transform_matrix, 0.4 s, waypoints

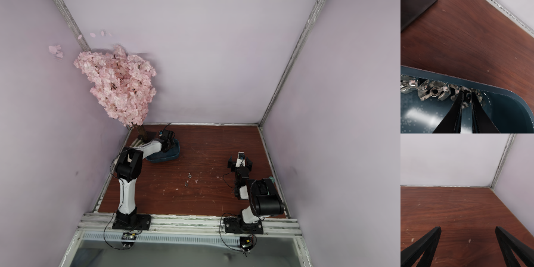R 363 -318 111, 97 -13 -22, -12 -99 7, 93. L 512 182 32, 56 7 -83, 44 -87 22, 15. Camera -101 -86 930, 63 3 -77, 3 -100 -1
right matrix: 0.232 -0.119 0.965 0.363 0.045 -0.990 -0.133 -0.318 0.972 0.074 -0.224 0.111; gripper: 0.093
left matrix: 0.705 0.441 0.556 0.512 0.490 -0.869 0.068 0.182 0.513 0.225 -0.828 0.032; gripper: 0.015

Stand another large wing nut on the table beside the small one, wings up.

left matrix: 0.711 0.431 0.556 0.511 0.483 -0.873 0.059 0.179 0.511 0.227 -0.829 0.028
